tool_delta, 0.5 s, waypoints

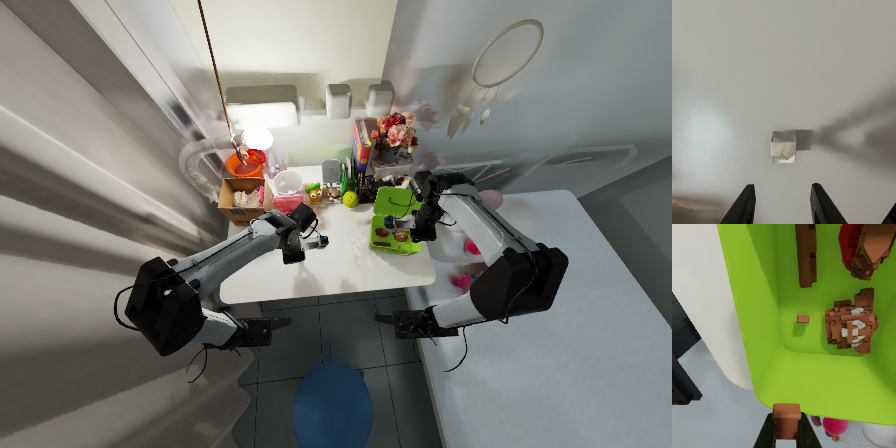R 282 609 226, 9 98 -19, 19 17 97, 15. L -129 667 185, -1 100 0, 21 0 -98, 37. Camera 730, 2 91 42, 100 -2 0

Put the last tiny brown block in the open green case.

R509515567502496493485 L502501542500500500501
